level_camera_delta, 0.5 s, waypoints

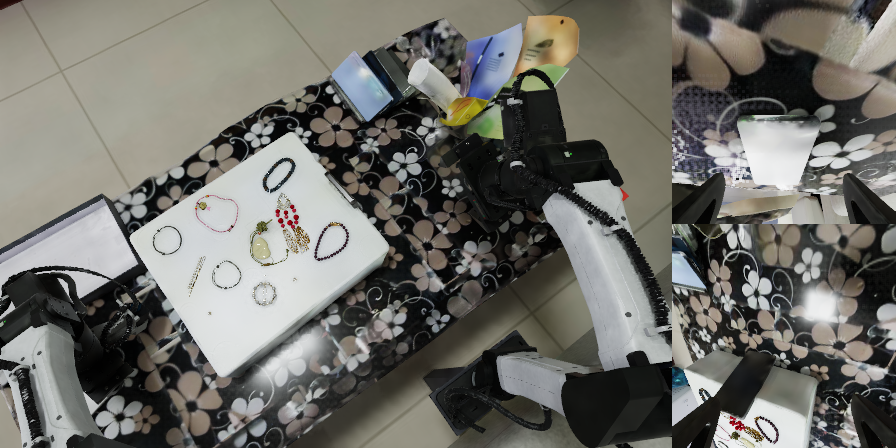R 213 652 301, -26 91 32, 56 41 -72, 94. L -403 787 11, -17 95 -26, 81 -2 -59, 84. Camera 837, 1 94 34, 100 -1 0

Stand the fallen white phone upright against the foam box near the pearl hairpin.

R500500500500500500499 L500533504502504501501
